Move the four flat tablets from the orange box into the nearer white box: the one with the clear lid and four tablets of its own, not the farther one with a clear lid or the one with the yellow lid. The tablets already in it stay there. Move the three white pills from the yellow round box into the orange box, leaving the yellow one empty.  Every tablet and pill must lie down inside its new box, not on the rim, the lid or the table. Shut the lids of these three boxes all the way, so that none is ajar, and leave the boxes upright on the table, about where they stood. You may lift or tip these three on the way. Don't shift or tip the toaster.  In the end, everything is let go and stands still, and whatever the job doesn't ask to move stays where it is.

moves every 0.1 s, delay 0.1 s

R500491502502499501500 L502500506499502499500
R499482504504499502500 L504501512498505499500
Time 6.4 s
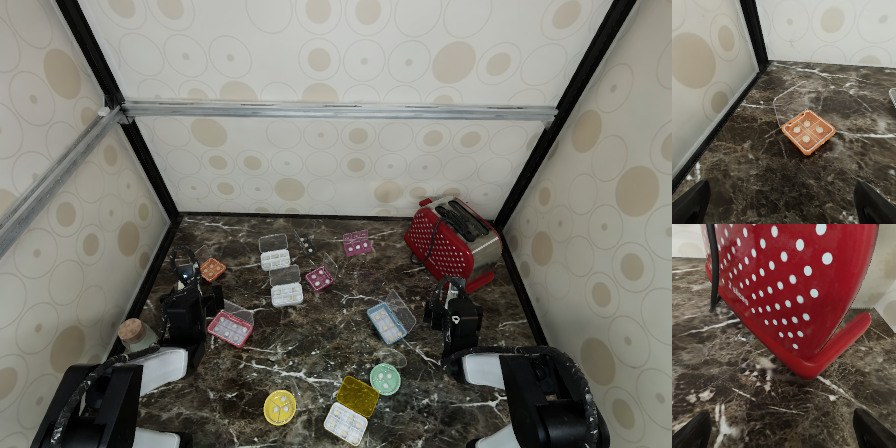C547 R584708370523546586597489480094 L412696372467535588594513530095

R493470508503497503500 L501500524493511497500
R488458513503496504500 L497499534489516496500
R476459518501495505500 L492502534487519496500
R466468519498495505500 L495512529485523496500
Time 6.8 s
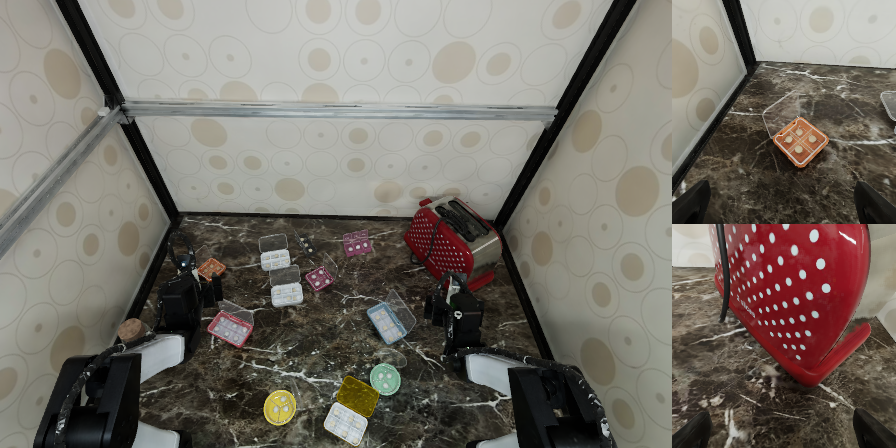C547 R582701371520544587598491482094 L411694380475540588597511522095

R467485512496496504500 L502520517485521496500
R467496509494497502500 L504525512486521496500
R469501510493500501500 L504524510487522497500
R469500512494500500500 L501521509489520497500
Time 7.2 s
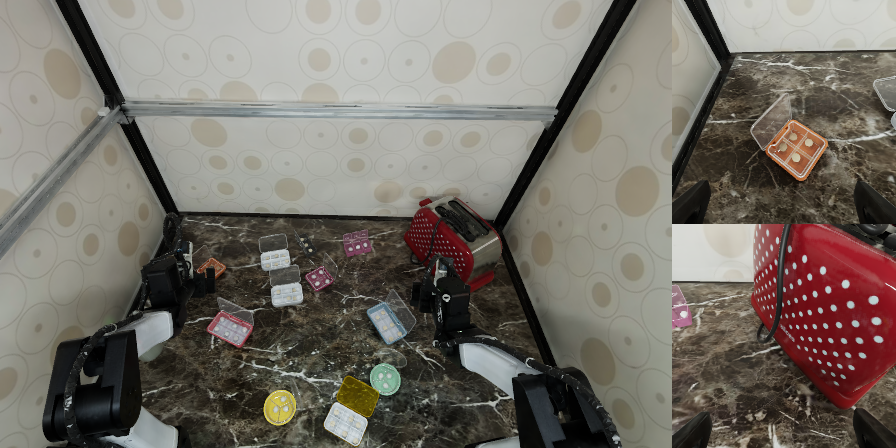C547 R570696376512547587599494490094 L408698387491551585599509504095

R467496514496500500500 L499521507489520498500
R468495514497501500500 L499521505490521497500
R469495514 L499519504491520497500
R467497514498501500495 L498519503491521497500
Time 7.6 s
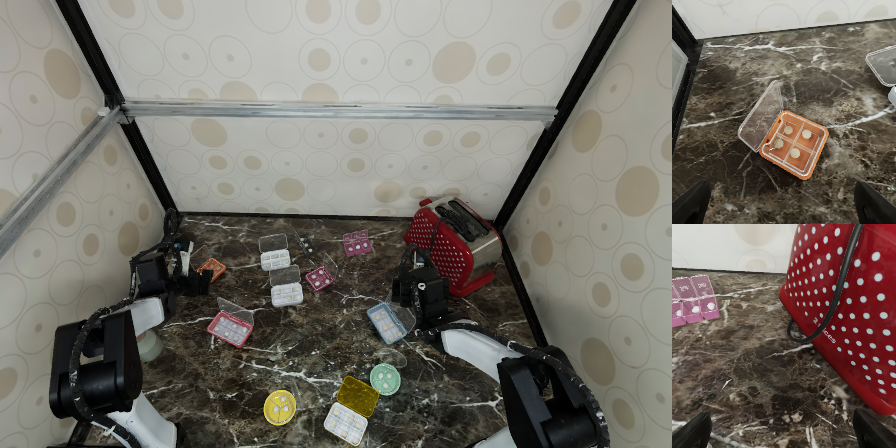C547 R559697379508552585600493495094 L406703389505559581599507489095

R466498514497501500495 L499519502491522497500
R467498514497501500495 L499518502491521497500
R464499513497501500492 L500520500492521496500
R463501510496501500492 L503522498492522495500
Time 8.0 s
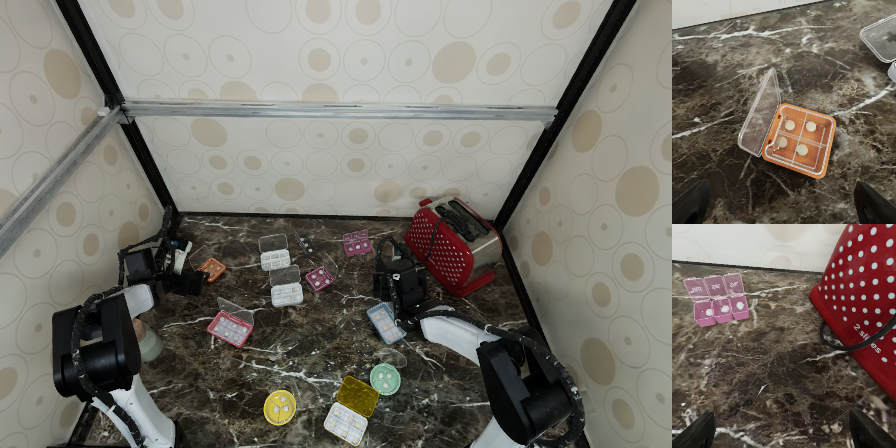C547 R545698384505556583600493499087 L402709392520565573595503470095

R465502509496501500493 L504522498494521494500
R464503505496500500492 L505519496495518494495
R464503502496500500492 L506516494496515494495
R463503501495499500493 L506512495497513495500
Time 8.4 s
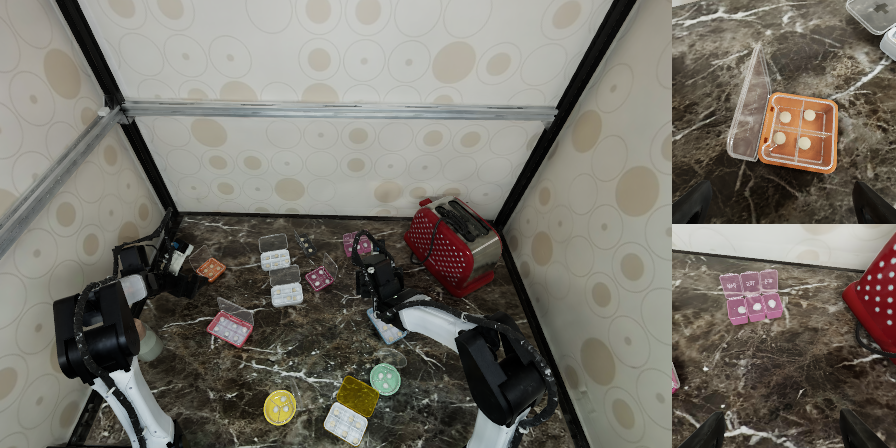C547 R534700386502560580600493503077 L401714393532568566590499456093

R461503499495499501492 L505508496498509496500
R461503497495499501492 L504505496498506496500
R462504495495499501493 L504503496499504496500
R461506494495499501492 L503502497499503496500
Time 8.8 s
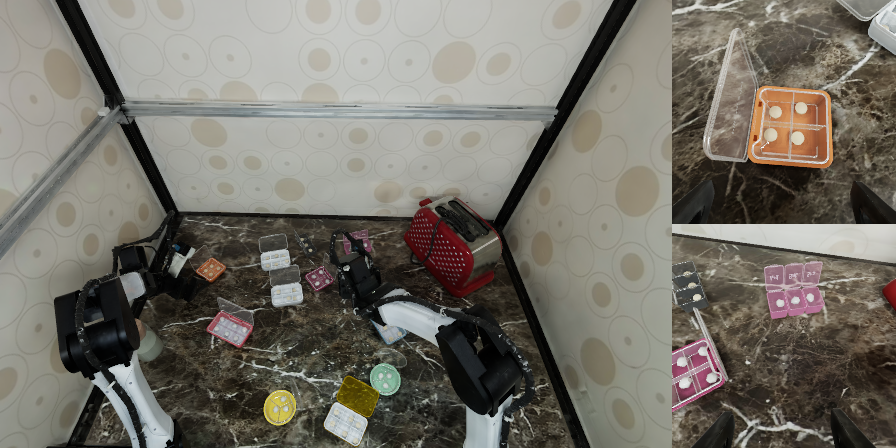C547 R518702386497565576599494509064 L402717393539569561586497449090

R461506493495499501492 L502502498499503497500
R465506494495500501492 L502502498499502497500
R464507495495500500492 L502502498499502497500
R462508496495499500492 L502501498
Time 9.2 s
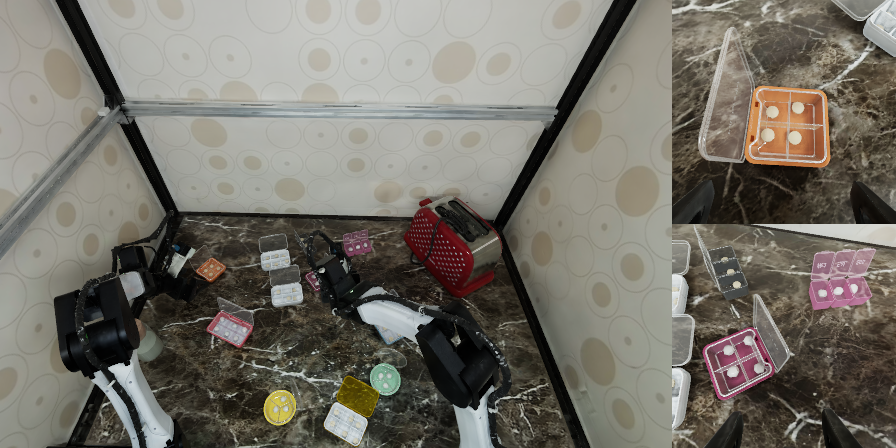C547 R505705384493569572599496513052 L402717392541568560585495447090

R462509496495499500492
R466509496495499500492
R472507496495499501492
R477505498496500501492
